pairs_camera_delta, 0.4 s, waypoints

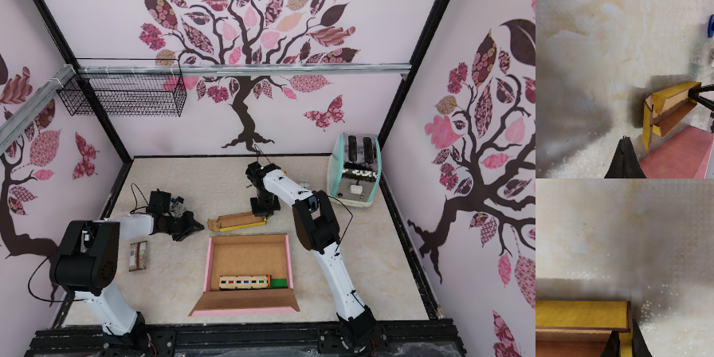R -14 148 1016, -6 67 74, 98 -11 18, 8. L -246 179 969, 59 21 78, 72 -56 -40, 0. Camera 879, 0 -65 -76

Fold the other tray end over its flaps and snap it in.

R: grip=-8 | L: position x=+3 y=-6 z=+7 rotation rx=+4.0 ry=+4.7 rz=-4.1
